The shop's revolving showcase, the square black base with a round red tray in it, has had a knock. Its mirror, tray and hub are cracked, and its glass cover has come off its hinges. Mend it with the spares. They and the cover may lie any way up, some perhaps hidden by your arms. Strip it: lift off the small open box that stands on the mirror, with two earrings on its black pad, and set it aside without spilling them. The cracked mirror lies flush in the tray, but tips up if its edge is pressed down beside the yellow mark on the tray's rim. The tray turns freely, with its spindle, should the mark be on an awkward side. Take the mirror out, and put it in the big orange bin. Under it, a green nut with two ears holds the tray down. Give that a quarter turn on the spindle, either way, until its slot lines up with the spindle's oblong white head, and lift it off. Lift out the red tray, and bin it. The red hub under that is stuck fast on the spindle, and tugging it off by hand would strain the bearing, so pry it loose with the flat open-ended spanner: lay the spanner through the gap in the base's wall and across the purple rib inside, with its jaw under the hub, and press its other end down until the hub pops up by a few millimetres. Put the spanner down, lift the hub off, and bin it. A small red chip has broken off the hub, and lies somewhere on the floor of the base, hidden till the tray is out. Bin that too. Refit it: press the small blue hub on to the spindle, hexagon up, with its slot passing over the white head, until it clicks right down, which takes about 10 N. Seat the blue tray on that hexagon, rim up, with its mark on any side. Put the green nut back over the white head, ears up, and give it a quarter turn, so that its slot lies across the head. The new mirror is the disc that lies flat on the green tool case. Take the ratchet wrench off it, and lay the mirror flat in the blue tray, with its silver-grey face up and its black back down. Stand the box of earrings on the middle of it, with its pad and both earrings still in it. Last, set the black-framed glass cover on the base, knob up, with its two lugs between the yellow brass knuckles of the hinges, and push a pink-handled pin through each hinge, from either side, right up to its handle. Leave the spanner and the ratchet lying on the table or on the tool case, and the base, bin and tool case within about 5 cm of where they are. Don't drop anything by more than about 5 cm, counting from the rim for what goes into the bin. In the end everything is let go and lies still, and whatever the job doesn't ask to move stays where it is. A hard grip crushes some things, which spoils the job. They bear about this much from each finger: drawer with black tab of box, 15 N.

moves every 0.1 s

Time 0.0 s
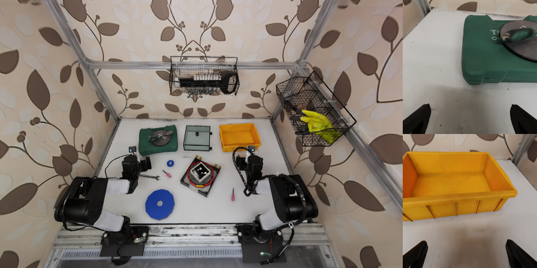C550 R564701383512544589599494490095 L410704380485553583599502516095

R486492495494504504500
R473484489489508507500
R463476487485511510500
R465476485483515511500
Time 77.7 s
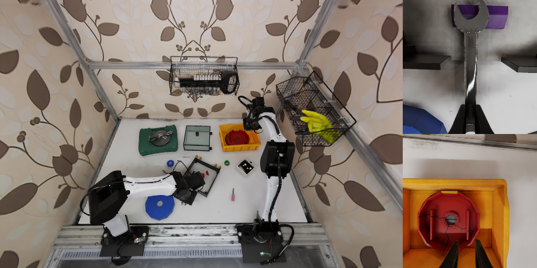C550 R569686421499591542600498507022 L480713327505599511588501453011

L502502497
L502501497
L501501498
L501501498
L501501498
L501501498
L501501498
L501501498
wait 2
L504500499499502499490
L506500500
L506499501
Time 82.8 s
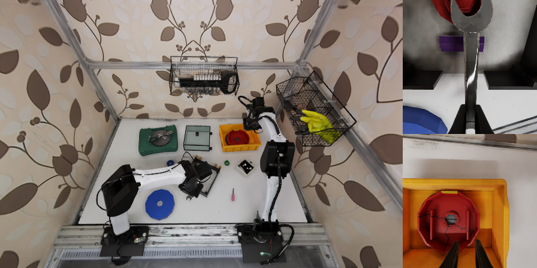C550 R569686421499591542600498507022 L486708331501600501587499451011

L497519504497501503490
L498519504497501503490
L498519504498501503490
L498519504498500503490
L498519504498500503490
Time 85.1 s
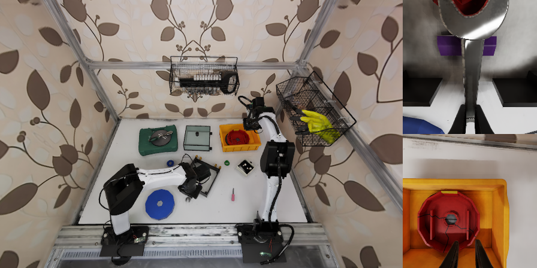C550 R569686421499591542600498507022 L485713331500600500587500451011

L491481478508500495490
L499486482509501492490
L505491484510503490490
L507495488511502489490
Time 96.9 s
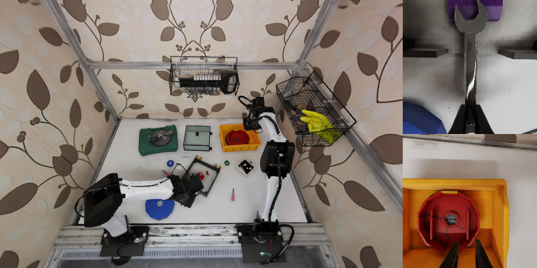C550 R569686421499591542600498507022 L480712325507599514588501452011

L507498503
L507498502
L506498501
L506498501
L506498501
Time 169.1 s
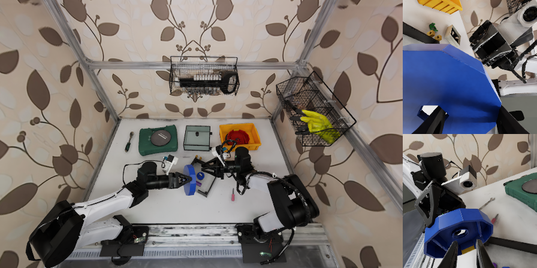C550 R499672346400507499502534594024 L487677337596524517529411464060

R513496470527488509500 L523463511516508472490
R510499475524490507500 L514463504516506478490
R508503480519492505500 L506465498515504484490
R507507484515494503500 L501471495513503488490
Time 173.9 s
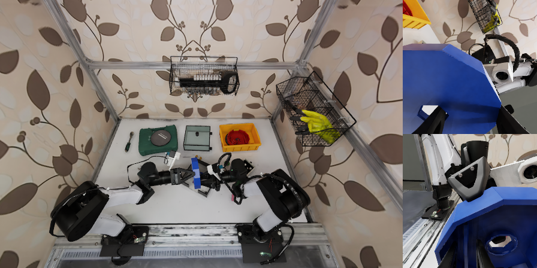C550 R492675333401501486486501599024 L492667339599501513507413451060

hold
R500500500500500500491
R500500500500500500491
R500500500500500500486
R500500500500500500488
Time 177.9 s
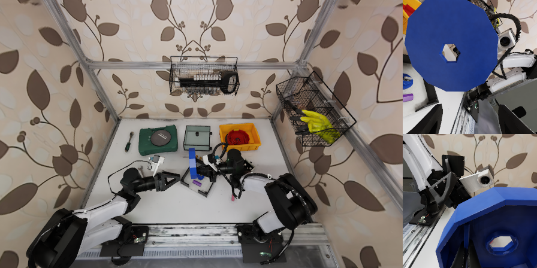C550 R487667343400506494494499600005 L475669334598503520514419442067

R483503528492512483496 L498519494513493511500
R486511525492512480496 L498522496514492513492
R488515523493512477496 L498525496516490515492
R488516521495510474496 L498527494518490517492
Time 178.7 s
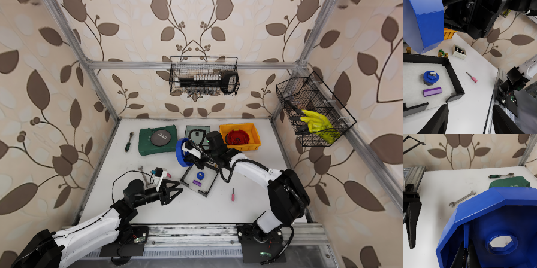C550 R477670357412547511512500599005 L476680328592520535540450424052

R509533498498501469496 L494529498520492523500
R513531494499499469496 L494528500520492523495
R515530492499497470496 L493526500520493523500
R518529489500495470496 L493525500520493523500
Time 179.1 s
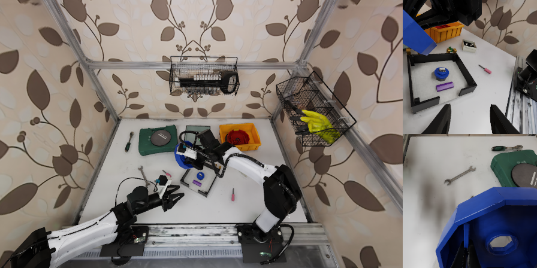C550 R478677357428569511510495599005 L476685326586529543550473418047

R520527487500494470496 L493524501520494523500
R523526485500493471496 L493521501520494523500
R525524483500492471496 L493519502521494523500
R528523482499491471496 L493518502521495523500
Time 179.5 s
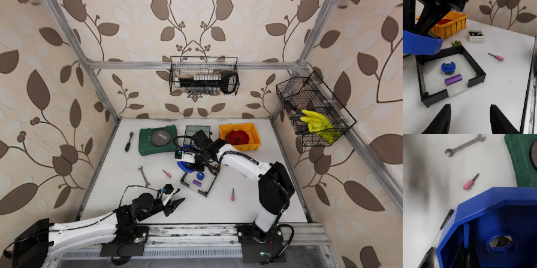C550 R483683355448585509501490600005 L476691324578538550554499416047

R529522482499490471496 L493516504521495523500
R531520481499489472496 L493513505521496522500
R533519480498488472496 L494510504521497521500
R534517480498488472496 L497504504521497520500
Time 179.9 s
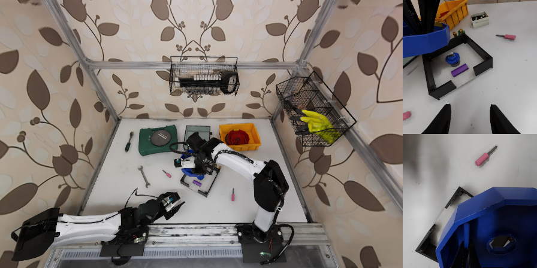C550 R489688351469595506488490599005 L475697323568545557551526418047

R535516480498487472496 L499500505522498519500
R536516480497486472496 L501496506522498518500
R537517479497486472496 L502491507522498517500
R530520484496490479496 L504489506522499516500
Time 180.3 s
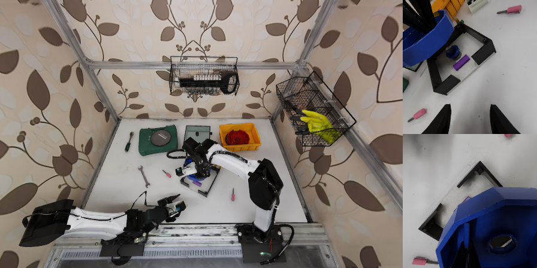C550 R496693348490599505473493596005 L475702322558550564540551424047

R523522488497494486496 L504488506521499516500
R517518490496497491496 L503488506516499510500
R515514491496499492496 L504488506516499511500
R511508492496500494496 L504489505517499513500
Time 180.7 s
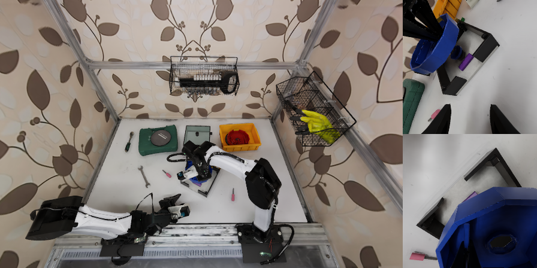C550 R498696347495600504468494595005 L475701323553548570531566431047

R511506492496500494496 L507489504519500516500
R511506491496500495496 L507489504520500516500
R511505491496500495496 L506487505521500517500
R510505492497500495496 L507487504521500517500
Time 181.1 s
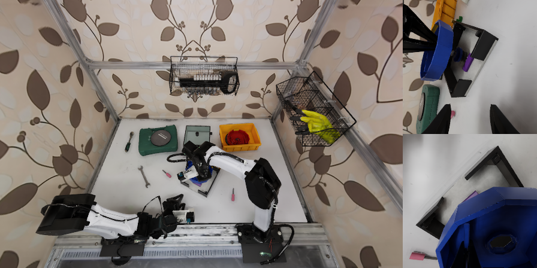C550 R499696347496600504468495595005 L476701323546545576515581443047

R509504493497500496496 L508484505521500516500
R506503494498500497496 L509484505520500515500
R504502496 L507486505516500512500
R502501498 L507486505514500510500
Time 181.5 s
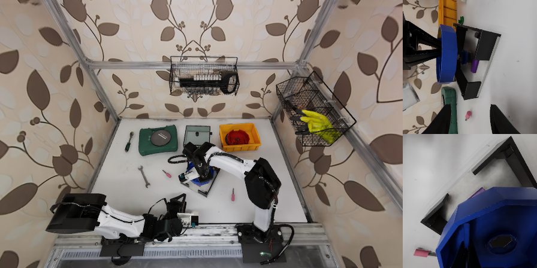C550 R501697345500600502468498595005 L479699323541539583497591459047

L508486504514500510500
L510486504514500511500
L508488502511499508500
L505490502508499504500
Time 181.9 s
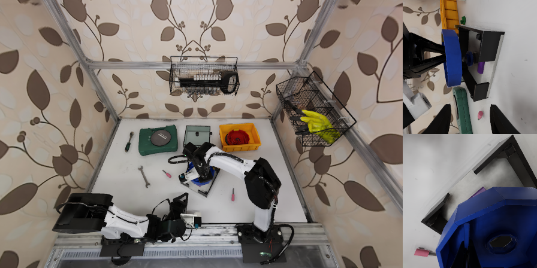C550 R501698345500600502468498595005 L481697324538535586487594467047

L502492501505499501500
L501493501503499500500
L501495501
L501495501
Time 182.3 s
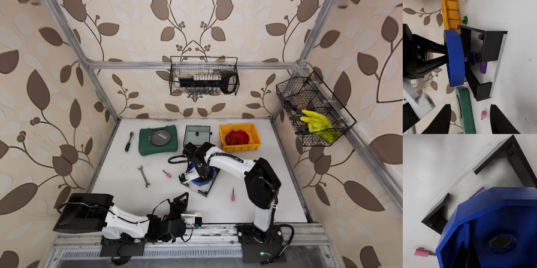C550 R501698345500600502468498595005 L481696325537533587486594470047

L501495500
L502496500
L502497500
hold
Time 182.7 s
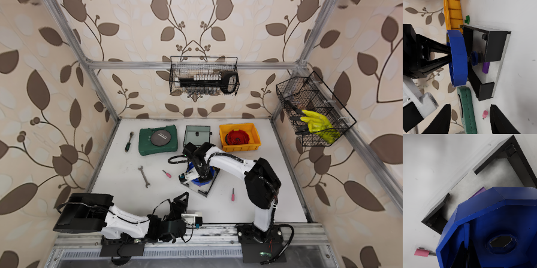C550 R501698345500600502468498595005 L481695325537532587486595471047

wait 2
R500506502499501500496
R501512504
R501515504
R501516504
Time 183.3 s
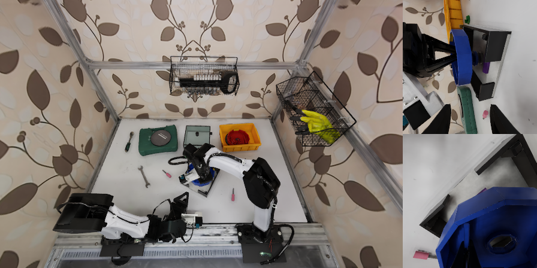C550 R502700345501600501468499595005 L481695325537532587487595471047

R498513502
R495510501
R495506502
R496506501
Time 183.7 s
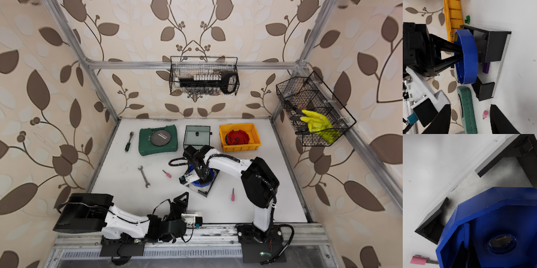C550 R501703345501600501468499595005 L481695325537532587487595471047

R497505501
R498505500
R498503501
R498503501
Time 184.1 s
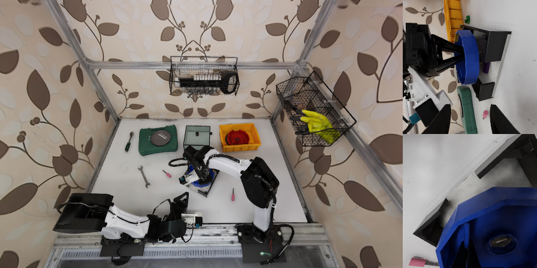C550 R501703345500600502468499595005 L481695325537532587487595471047

R498502501
R498504501
R498506501
R499507500
R499507500
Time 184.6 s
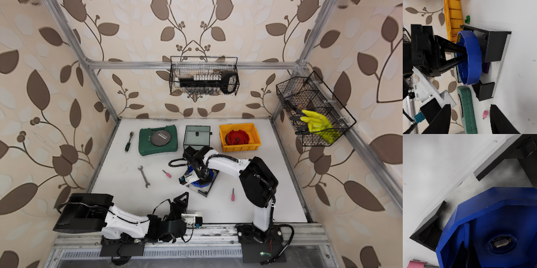C550 R501705345500600501468499595005 L481695325537532587487595471047

R499505500
R499502501
R499502501
R500503500
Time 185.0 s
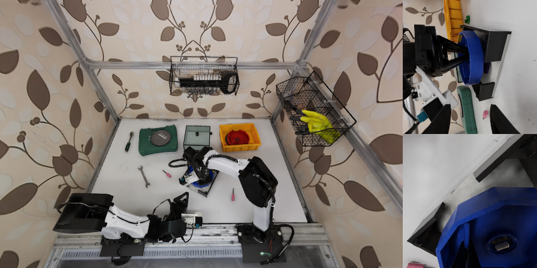C550 R501706345500600502468499595005 L481695325537532587487595471047

R500503500
R500503500
hold
hold
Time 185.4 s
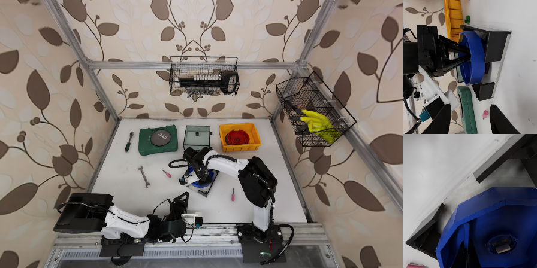C550 R501707345500600502468499595005 L481695325537532587487595471047

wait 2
R500499500
hold
R500498500500500500516
R500498500500500500516
R500498500500500500513
hold
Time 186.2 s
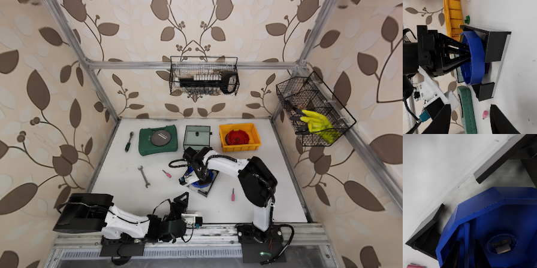C550 R501707345500600501468499595019 L481695325537532587487595471047

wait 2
R501481500
R501464500
R511461509500502500511
R523466517500505500511
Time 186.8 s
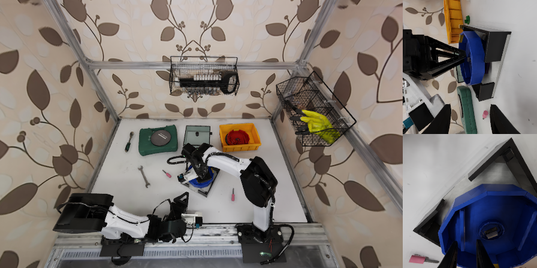C550 R500700347500600502469498595027 L481695325537532587487595471047

R533475519499506499506
R539480524500506499511
R536482525501505500511
R532483524501503501506
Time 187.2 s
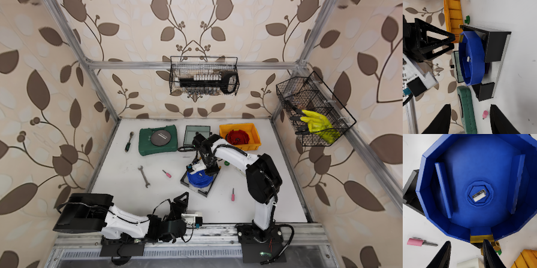C550 R511697355502600499479501598040 L481695325537532587487595471047

R532485526502503501506
R532488527502503501506
R531493526501503501500
R531498526501503501500
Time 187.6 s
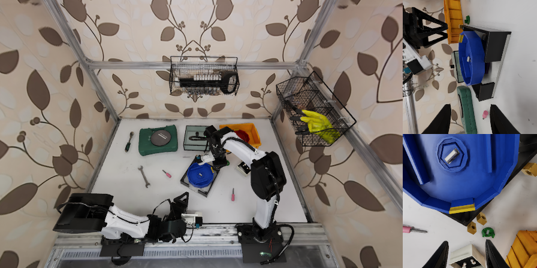C550 R522694364500600501487499599046 L481695325537532587487595471047

R530504526500503500500
R528509524499503500500
R518508518
R514507516500500500500
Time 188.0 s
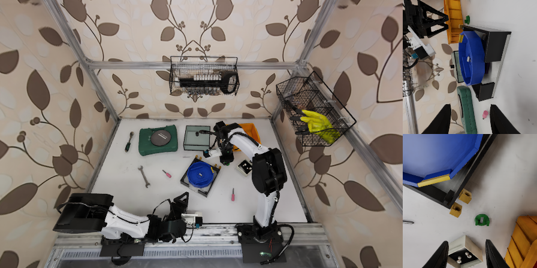C550 R530697370501600500493501600046 L481695325537532587487595471047

R511505516501500501500
R510506516
R510507514501500501500
R510506513
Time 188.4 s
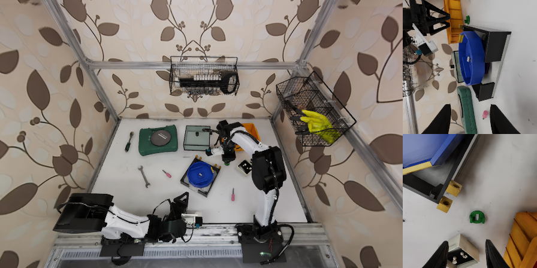C550 R534699374501600499495501600046 L481695325537532587487595471047

R507504512501500501500
R506503511
R505503510
R506504510501500501500
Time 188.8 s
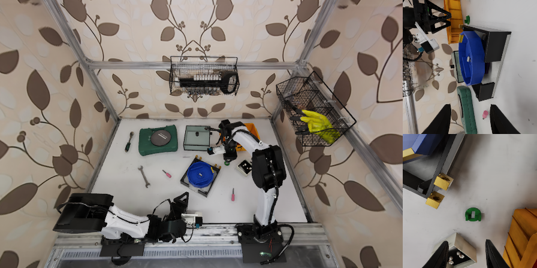C550 R536700376501600500496500600046 L481695325537532587487595471047

R505504509
R503503508
R501501506
R500500505
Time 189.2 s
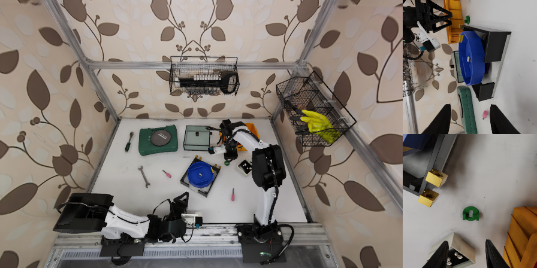C550 R537701377501600500497500600046 L481695325537532587487595471047

R500500505
R500500504
R500500503
R501500502
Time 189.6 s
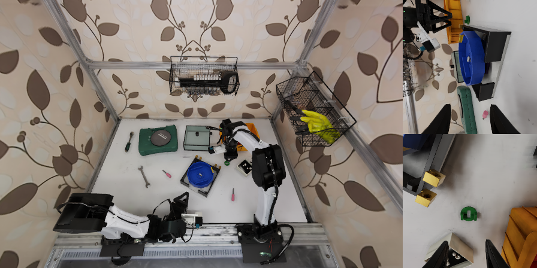C550 R537701378500600500496500600046 L481695325537532587487595471047

hold
hold
hold
hold
R500513504502502500500
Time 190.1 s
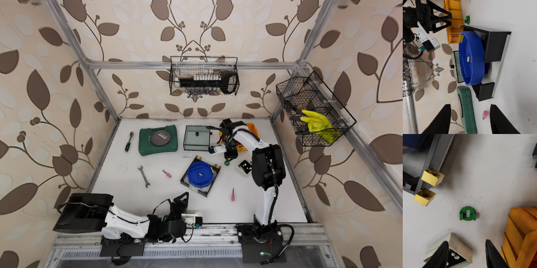C550 R537701379500600501495499600046 L481695325537532587487595471047

R500522508504503501500
R501530510504503501500
R502531508503504501500
R501521507503503501500
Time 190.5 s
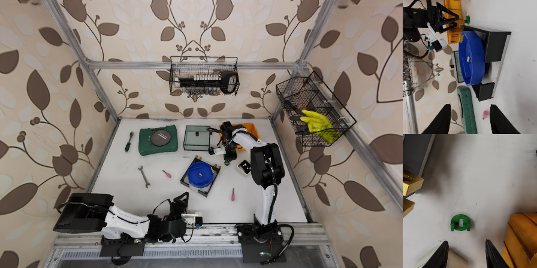C550 R537708381499600504497496600046 L481695325537532587487595471047

R501516502501503501500
R501513497500502500500
R502515493498502499500
R502515490496502499500
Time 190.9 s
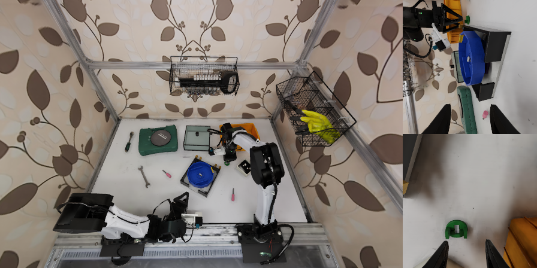C550 R537711382498600505497495600046 L481695325537532587487595471047

R502514491496502499500
R502514491497502499500
R502514490496502499500
R503514490496502499500
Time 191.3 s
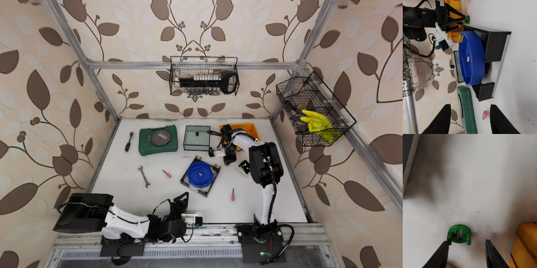C550 R538714381499600503497497600046 L481695325537532587487595471047

R502510492497502499500
R502508493498502499500
R502507493
R502506493
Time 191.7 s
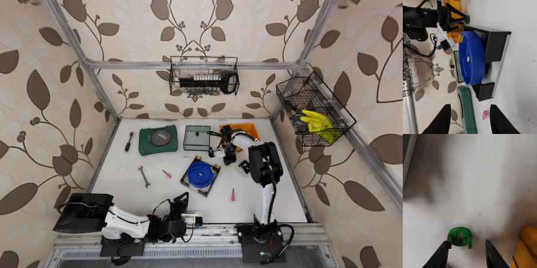C550 R538714381499600503497497600046 L481695325537532587487595471047

R502506493498502499500
R502505493498502499500
R501504494
R501502497
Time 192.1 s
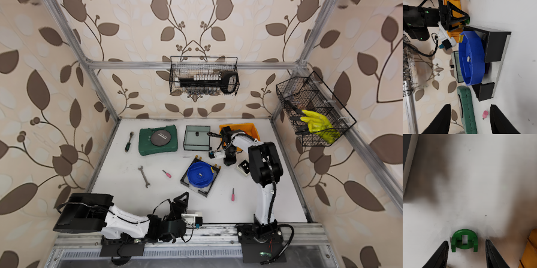C550 R538716379500600501499499600046 L481695325537532587487595471047

hold
hold
hold
R500500500500500500494 L504504510
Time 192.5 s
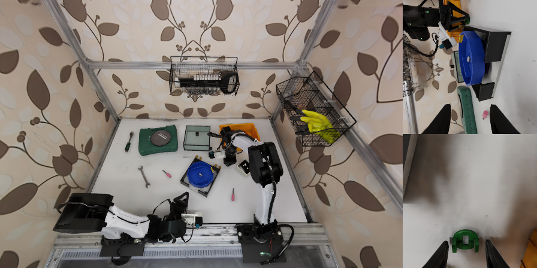C550 R538716379500600501499499600045 L482695325537532587487595471047

R501500500500500500494 L509507520
R501499500500499500488 L513511528501501501500
R500500500500499500488 L516511529501504501500
R500500500500499500488 L517514520501505499500
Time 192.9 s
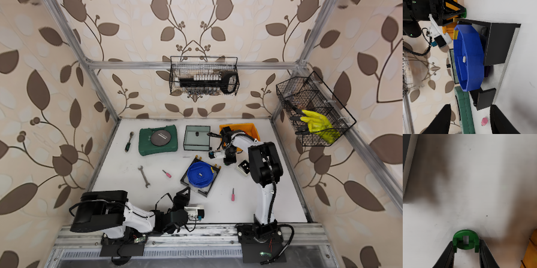C550 R538716379500600501499499600030 L483700334534533588486594470047

R500500500500499500488 L517517512502506498500
R500500500500500500488 L515517507502505498500
R500499500500500500488 L513513506502504498500
R500485500500500500494 L510503505502503497500
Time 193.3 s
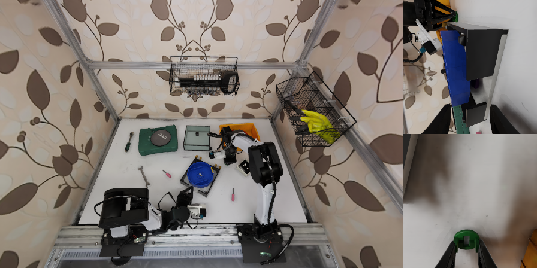C550 R538716379500600501499499600028 L486707336537533587485594470047

R500469500500500500494 L507497503502502497500
R500468500500500500494 L504497501
R492460497501504500504
R484456490501509500500
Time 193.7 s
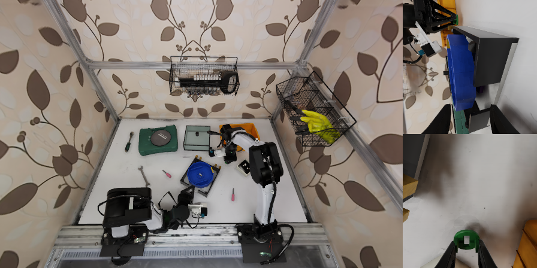C550 R538711378500600499501501600028 L488706337539531587488595471047

R480452487502512500500 L500503500
R472450485503515501500 L499503500
R470451482502518501500 L499503500
R473456482501519501500
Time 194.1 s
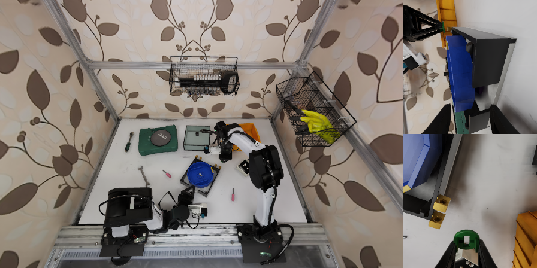C550 R531701375500600500511500599028 L488706337539531587487595472047

R472460481501521501500
R469463478501523501500
R473467481501520501500
R470470480502522501500
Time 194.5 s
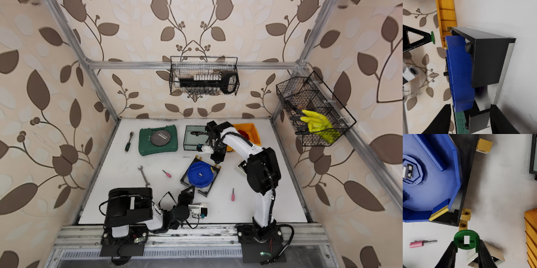C550 R520694368501600498530501596028 L488706337539531587486595472047

R468474480502524501500
R474477484502521501500
R471483483503522502500
R470489484503523502500
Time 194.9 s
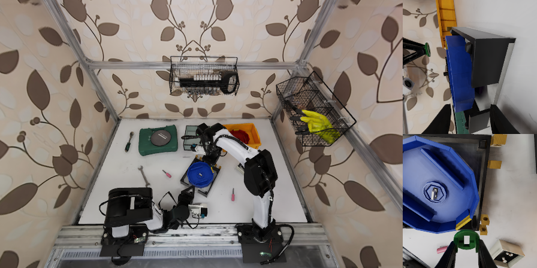C550 R511691363502600498547501588028 L488706337539531587486595472047

R474491486503520502500
R474497487503518502500
R477501491503517502500
R479504493503516502500
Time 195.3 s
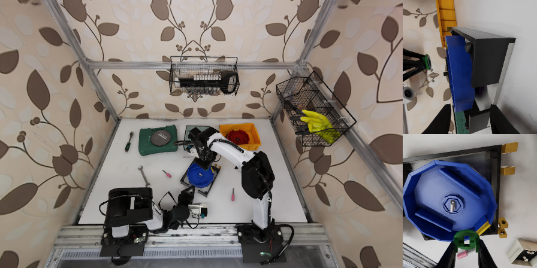C550 R505692358501600498559501581028 L488706337539531587486595472047

R481506493502514501500
R484506495502511501500
R487506497501509501500
R491508499501506501500
